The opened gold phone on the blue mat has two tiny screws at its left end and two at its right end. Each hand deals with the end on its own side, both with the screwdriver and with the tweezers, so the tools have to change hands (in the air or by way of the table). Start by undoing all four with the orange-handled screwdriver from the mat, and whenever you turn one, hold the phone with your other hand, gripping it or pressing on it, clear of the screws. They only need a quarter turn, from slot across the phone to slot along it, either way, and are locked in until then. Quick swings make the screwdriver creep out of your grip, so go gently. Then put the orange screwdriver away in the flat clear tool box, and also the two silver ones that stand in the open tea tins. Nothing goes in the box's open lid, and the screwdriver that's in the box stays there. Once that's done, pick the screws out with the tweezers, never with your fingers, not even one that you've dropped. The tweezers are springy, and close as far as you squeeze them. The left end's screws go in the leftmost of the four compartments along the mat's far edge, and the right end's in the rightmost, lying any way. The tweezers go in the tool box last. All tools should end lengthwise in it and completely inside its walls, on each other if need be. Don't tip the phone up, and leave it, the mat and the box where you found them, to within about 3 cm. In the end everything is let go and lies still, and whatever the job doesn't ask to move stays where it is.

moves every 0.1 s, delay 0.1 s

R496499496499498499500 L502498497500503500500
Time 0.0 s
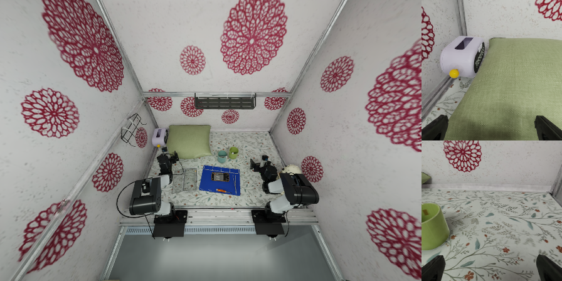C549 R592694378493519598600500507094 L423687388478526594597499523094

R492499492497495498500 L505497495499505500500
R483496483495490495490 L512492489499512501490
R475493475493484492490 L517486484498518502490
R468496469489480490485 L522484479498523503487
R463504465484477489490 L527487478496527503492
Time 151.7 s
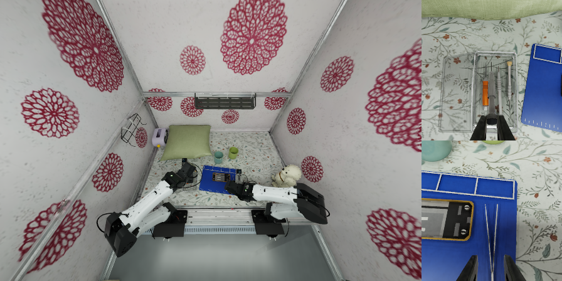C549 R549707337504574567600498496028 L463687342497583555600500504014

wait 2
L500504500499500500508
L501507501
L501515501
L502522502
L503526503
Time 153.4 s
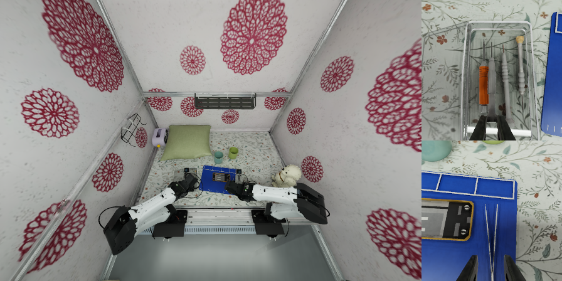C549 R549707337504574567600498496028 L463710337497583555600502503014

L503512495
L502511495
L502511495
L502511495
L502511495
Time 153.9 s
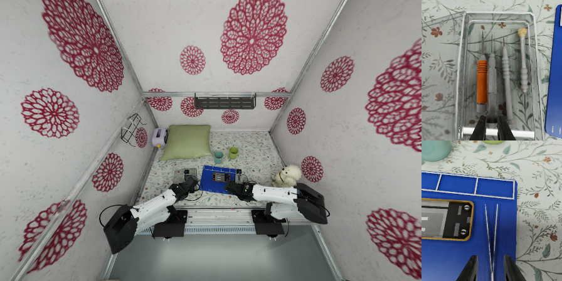C549 R549707337504574567600498496028 L463713336497583556600501503014

L501509496
L501506496
L501504496
L501504496
L501504496
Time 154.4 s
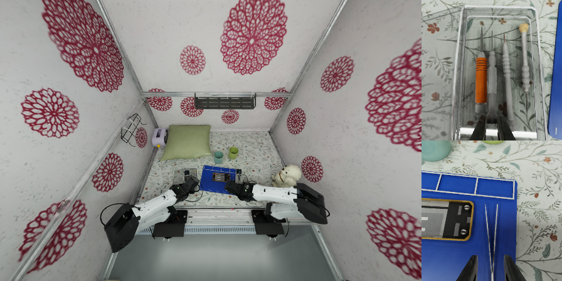C549 R549707337504574567600498496028 L463715335497583556600501503014

L501504496
L500503497
L500502498
L499502498
L499501498
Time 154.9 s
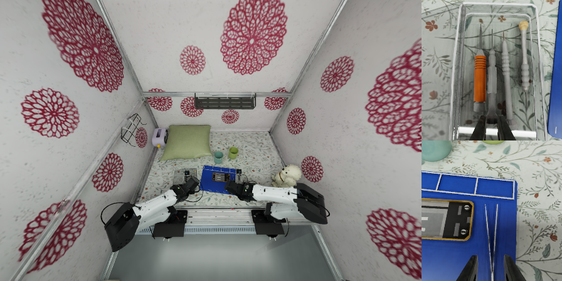C549 R549707337504574567600498496028 L464715335497583556600501504014

L499501498
L499501498
L499501498
hold
hold
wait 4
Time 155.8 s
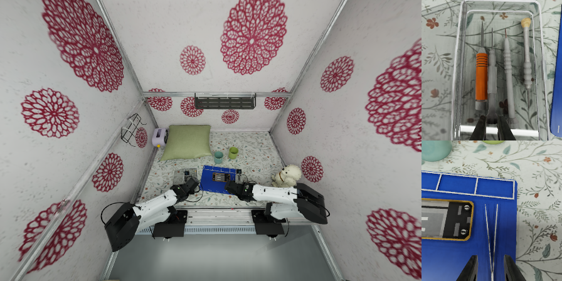C549 R549707337504574567600498496028 L463716334497584555600501504014

hold
L501500501500500499514
hold
L501499501501500499495
L501498502501500500487
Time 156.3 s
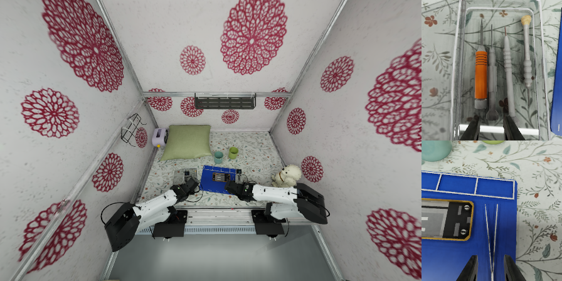C549 R549707337504574567600498496028 L463716334497584554600501504024

L501498502501500500493
L501498502
L501498502
L501498502
L501498502501500500508
L501498502501500500508
L501498502501500500505
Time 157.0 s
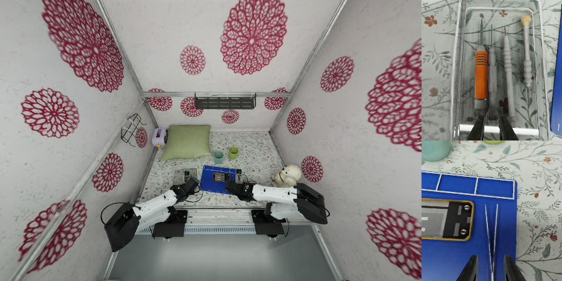C549 R549707337504574567600498496028 L463716334497584554600501503020

L501498502
L501498502
L501498502
L501496502
L501493502
L501485502
L500479501
L500471501
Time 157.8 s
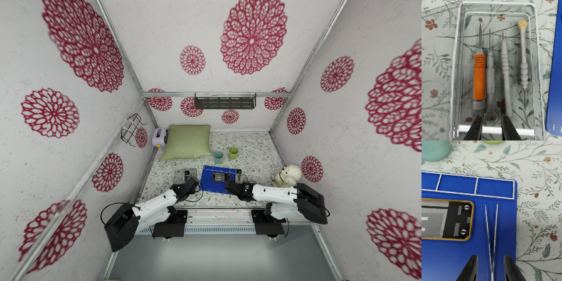C549 R549707337504574567600498496028 L464712335498583555600500503022

L498467500
L504464508496502502500
L510464515494504503500
L516471521492506502508
L520481522490508502508
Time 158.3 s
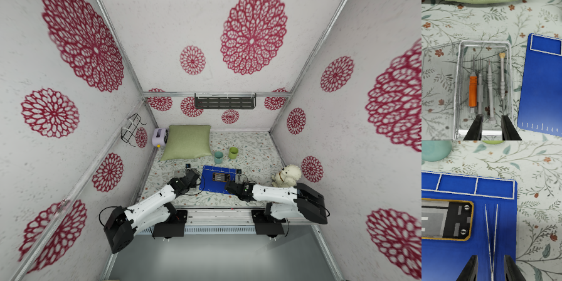C549 R549707337504574567600498496028 L470695342501582557600498502026

L520488519490508502500
L523489521491509500500
L526490525492509499500
L525494526492509499500
L526497527492509499500
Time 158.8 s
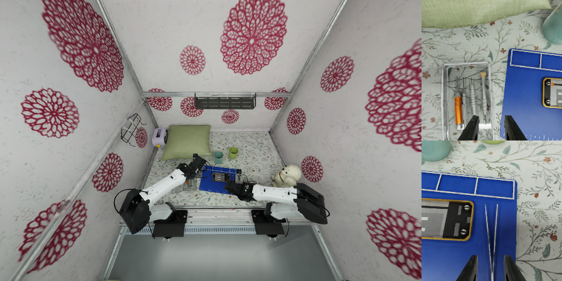C549 R549707337504574567600498496028 L478691353502587550600500495030

L527498527492509499500
L527498528492508499500
L527499528492508499500
L527500528492508499500
L526500527492508499500
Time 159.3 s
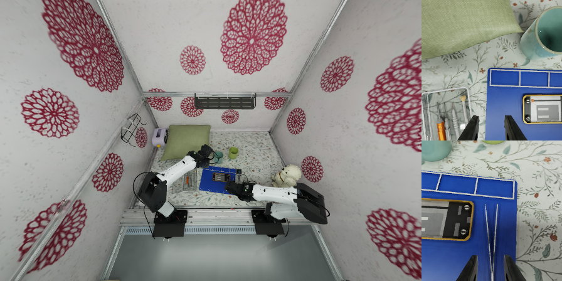C549 R549707337504574567600498496028 L491689367507590544599499486030

L526501527492508499500
L524503526491507499500
L522504523491507499500
L512505512492505499500
L509507507493504500500
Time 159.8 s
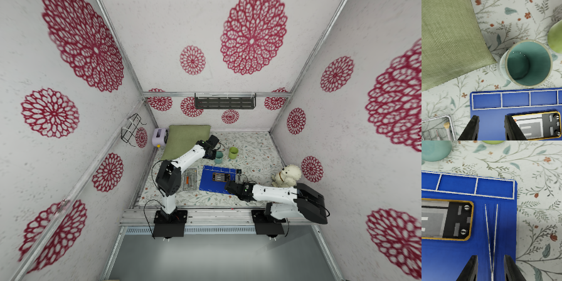C549 R549707337504574567600498496028 L502688380511592539598497479030

L507507506493504500500
L510506510494504500500
L509508509494503500500
L506508506494503500500
L504507504494502500500
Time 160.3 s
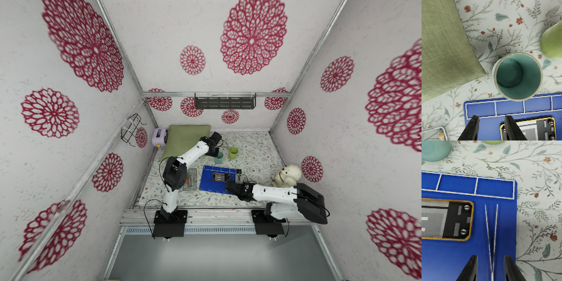C549 R549707337504574567600498496028 L507688385512593536597497476030

L503506503495502499500
L502506503495502499500
L502507503495502499500
L503507505495502500500
L502507503495501500500
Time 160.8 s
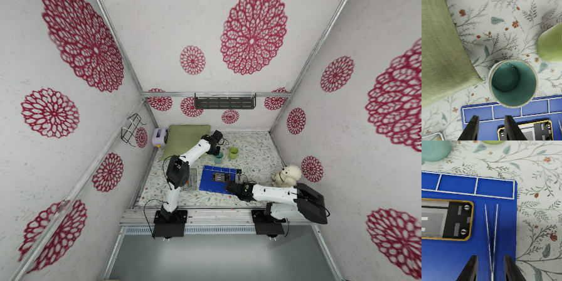C549 R549707337504574567600498496028 L510688388513593534596496474030

L500507500495501500500
L498507497495501500500
L497507497496501499500
L498506498496501499500
L498506498496501499500
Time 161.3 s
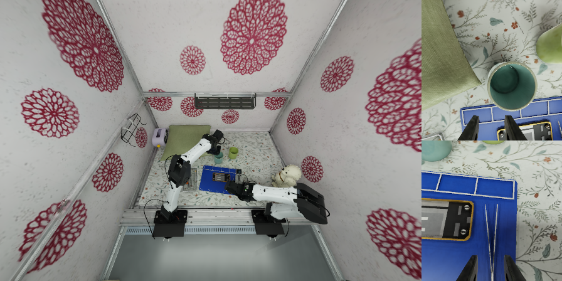C549 R549707337504574567600498496028 L510689389513594533596496473030

L498506498497500500500
L499505498
L500503499
hold
hold
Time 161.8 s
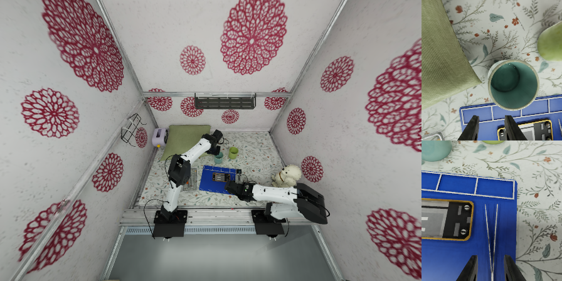C549 R549707337504574567600498496028 L510690388513594530596495473030

hold
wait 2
L506501500500502501500
L512503500501505501500
L525507500502510503500
L536509499503515505500
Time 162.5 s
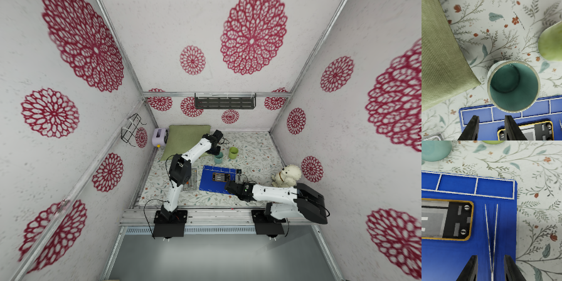C549 R549707337504574567600498496028 L511691389513595529596496472030

L534506499503513505500
L532508498503514505500
L525508498503512506500
L521507501503511505500
L515510501503508505500
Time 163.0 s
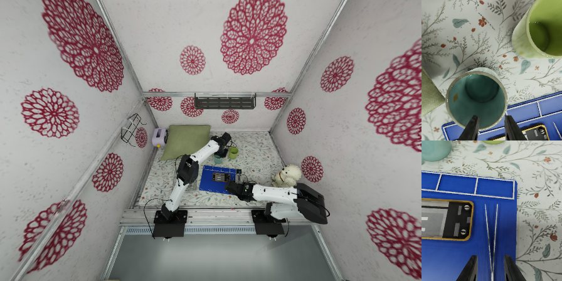C549 R549707337504574567600498496028 L525696388514595529589501455030

L510512499502506504500
L508511499502504503500
L506510501503503502500
L504511501503502501500
L502512501
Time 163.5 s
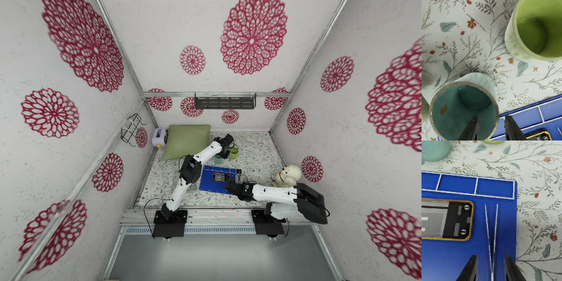C549 R549707337504574567600498496028 L527700388513595529587503450030

L502511500
L503505501
L504504502
L503504501
L503502501
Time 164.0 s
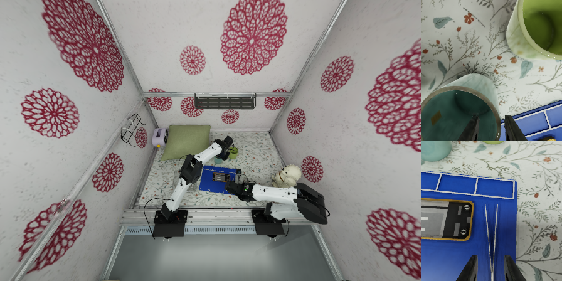C549 R549707337504574567600498496028 L527704388513595528586503450030

L502502500
L502499500
L502499499
hold
hold
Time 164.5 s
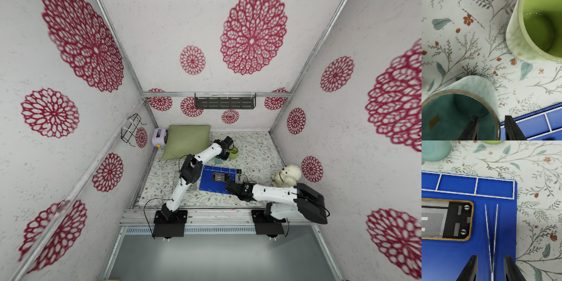C549 R549707337504574567600498496028 L527705388513595529586503450030

L501498499
L501496500
L501495501
L500495501
L500495501
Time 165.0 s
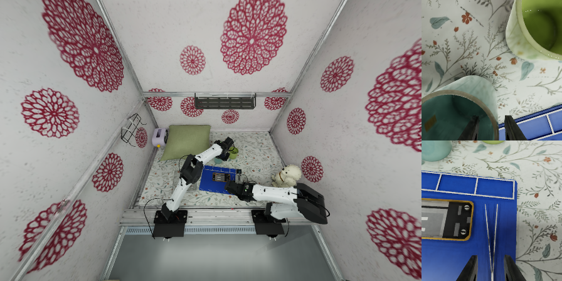C549 R549707337504574567600498496028 L528706388512595530586505449030

L500495500
L500495500
L500495500
L500495500
L500495500
L500496500
hold
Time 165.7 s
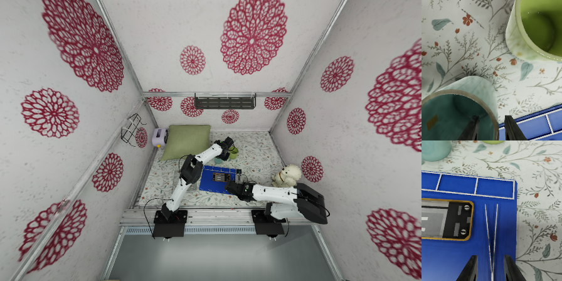C549 R549707337504574567600498496028 L528705388512594530586505449030

hold
hold
L500501499499500501470
L500501500499500501470
L500501500499500501489
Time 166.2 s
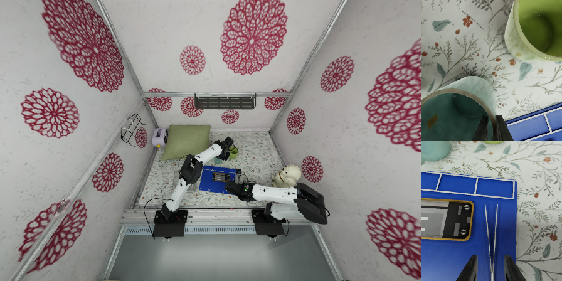C549 R549707337504574567600498496028 L528705388513594530586505449009

L500501502500499500494
L501500503501499500494
L501500503501500500494
L501500503
L501500503
L502501503
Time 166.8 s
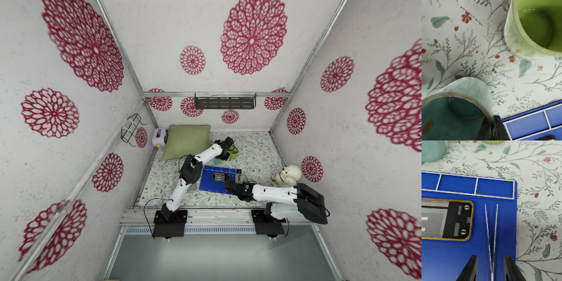C549 R549707337504574567600498496028 L528704387512595530586505449006

L501502502
L501502502
L501502502
L501502502
L501502502
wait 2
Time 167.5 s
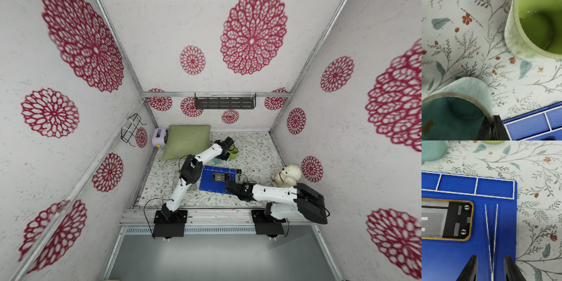C549 R549707337504574567600498496028 L528705388512595530586505449006

hold
hold
L501499500
L502498500
L506497501
L509497501
